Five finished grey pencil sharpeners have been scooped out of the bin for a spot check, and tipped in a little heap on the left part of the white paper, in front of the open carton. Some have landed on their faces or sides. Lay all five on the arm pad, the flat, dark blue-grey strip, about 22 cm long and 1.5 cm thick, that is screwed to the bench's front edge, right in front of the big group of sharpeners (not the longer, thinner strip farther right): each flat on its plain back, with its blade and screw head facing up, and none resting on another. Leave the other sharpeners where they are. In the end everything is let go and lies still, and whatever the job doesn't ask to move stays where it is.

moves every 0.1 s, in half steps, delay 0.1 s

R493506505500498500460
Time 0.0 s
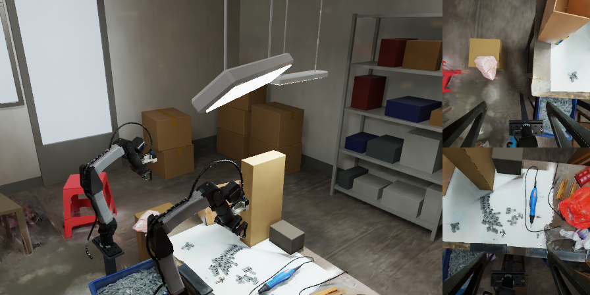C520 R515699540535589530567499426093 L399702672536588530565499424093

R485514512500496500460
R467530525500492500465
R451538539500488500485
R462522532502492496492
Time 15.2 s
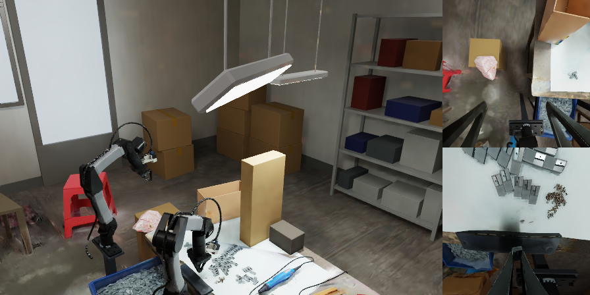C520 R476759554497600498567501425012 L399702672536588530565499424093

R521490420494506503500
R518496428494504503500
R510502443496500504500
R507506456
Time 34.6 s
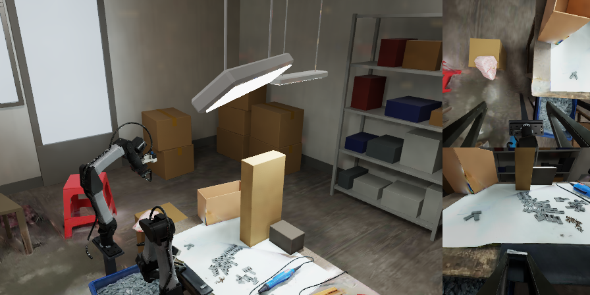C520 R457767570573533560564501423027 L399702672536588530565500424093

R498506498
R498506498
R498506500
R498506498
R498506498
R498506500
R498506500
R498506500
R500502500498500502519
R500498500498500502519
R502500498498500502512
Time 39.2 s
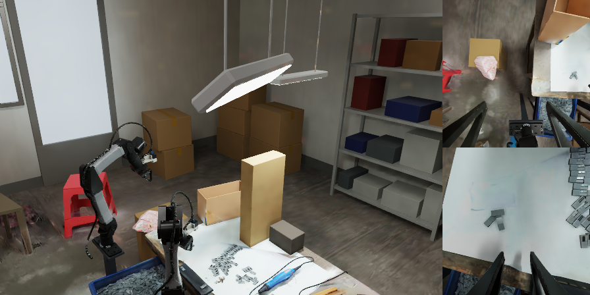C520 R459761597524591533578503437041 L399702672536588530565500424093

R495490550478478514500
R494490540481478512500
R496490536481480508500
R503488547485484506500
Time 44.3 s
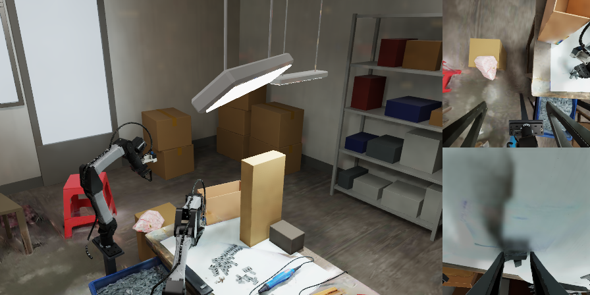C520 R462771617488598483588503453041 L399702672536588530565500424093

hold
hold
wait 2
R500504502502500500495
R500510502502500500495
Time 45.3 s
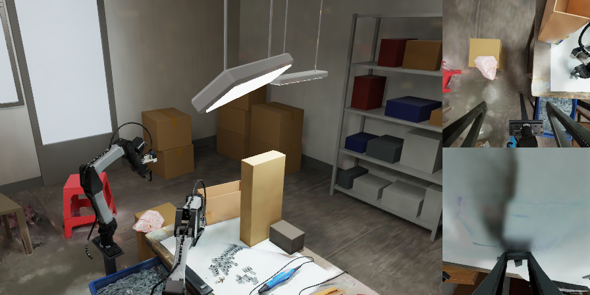C520 R461771616486597482588504453032 L399702672536588530565500424093

R502506500500500498494
R502506500500498498494
R504506500500500498494
R504506500500500498495
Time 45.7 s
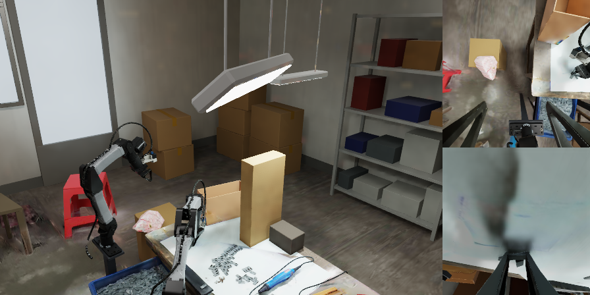C520 R461771616485597482588505453027 L399702672536588530565500424093

R504506500500500498495
R504506500500500498507
R504506500
R504506500
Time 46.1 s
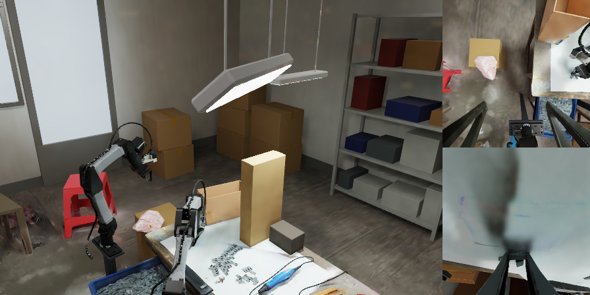C520 R461771616485597482588505453027 L399702672536588530565500424093

R504506500
R504496500502500496500
R504486500
R504464500507500493500
R504444500511500491500
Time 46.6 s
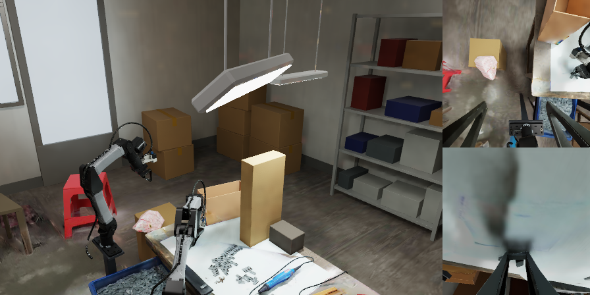C520 R461771616485597483588505453027 L399702672536588530565500424093

R504432498513500489500
R504424498517502490500
R504422500523502490500
R500424500527504489500
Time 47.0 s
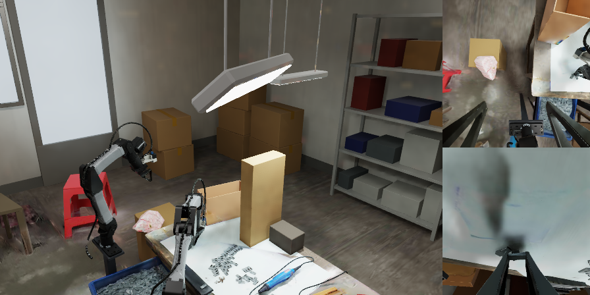C520 R462768614489598483588502452027 L399702672536588530565500424093

R500430498532506487500
R498436498536506486500
R499442494542508482500
R498446496547510479500
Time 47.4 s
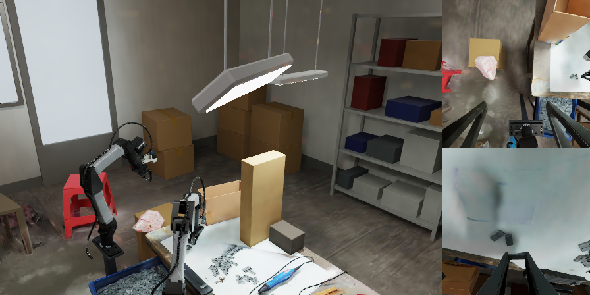C520 R463763607494599490587501450027 L399702672536588530565500424093

R501448494551512477500
R502450498555512476500
R505454494557514472500
R505456492560516470500
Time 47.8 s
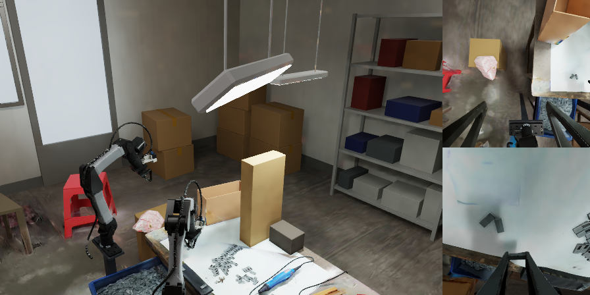C520 R462762598504600504585499447027 L399702672536588530565500424093

R507454491564518469500
R509452489566518467500
R511450487566520465500
R511448487566520463500
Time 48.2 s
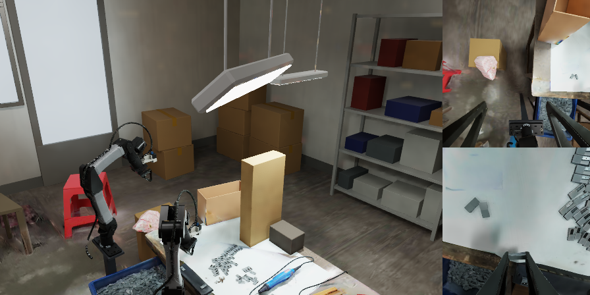C520 R462762586519595523581497442027 L399702672536588530565500424093

R512448485566522463500
R514448481564522463500
R515448477564524463500
R515446475564526463500
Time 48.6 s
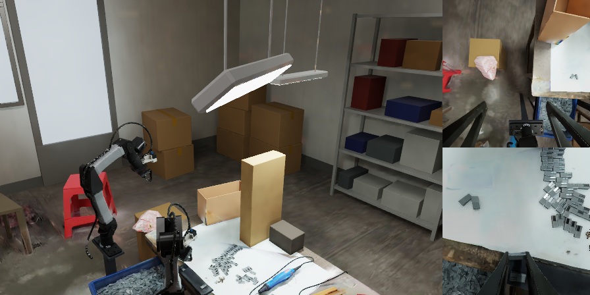C520 R462762576538583541578495437027 L399702672536588530565500424093

R515448470562526463500
R516448466562526463500
R516450466560526464500
R516452468556526468500
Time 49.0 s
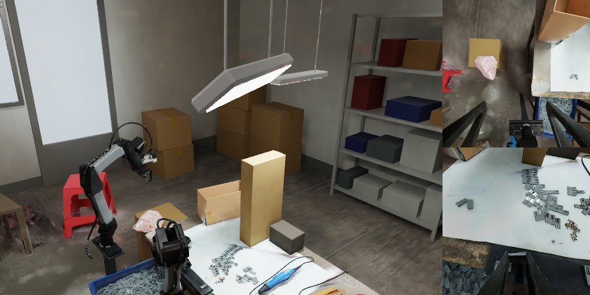C520 R463762566555564553573493432027 L399702672536588530565500424093

R515460471553524472500
R513468471549522473500
R512486479538518480500
R507494493532514487500
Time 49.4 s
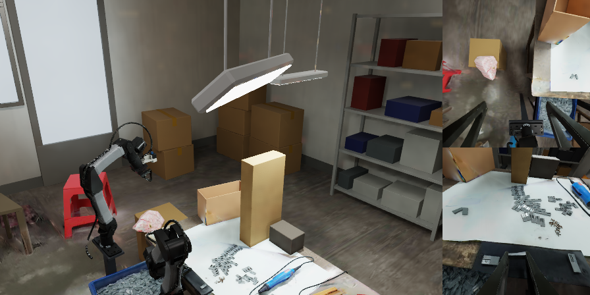C520 R464762560567546558568493427027 L399702672536588530565500424093

R506494503527510495500
R499490510524506501500
R494490513522502502500
R492492515518502502500
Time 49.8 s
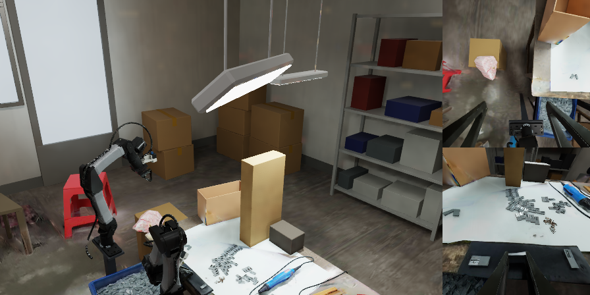C520 R466765558572540557564495424027 L399702672536588530565500424093

R493498513514502500500
R493498513514500500500
R493492513514500500500
R493490513514500500500
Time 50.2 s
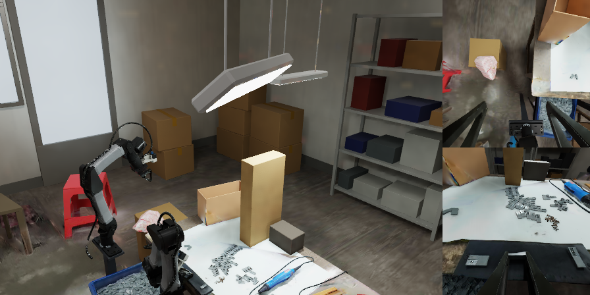C520 R466767558572539558564496423027 L399702672536588530565500424093

R493494513512500499500
R493498511510500499500
R493504509508498501500
R491504507
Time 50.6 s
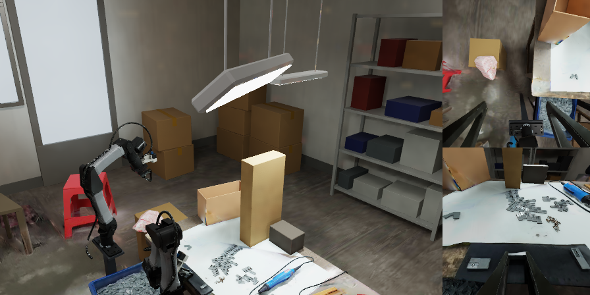C520 R466767559573535559563499422027 L399702672536588530565500424093

R489504505
R489504505
R489504505
R489504505
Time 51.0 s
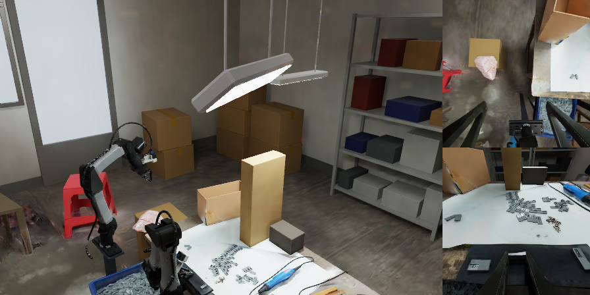C520 R466767559573533560563501422027 L399702672536588530565500424093

R490504503
R491504505
R491504505
R494504503
R494504503
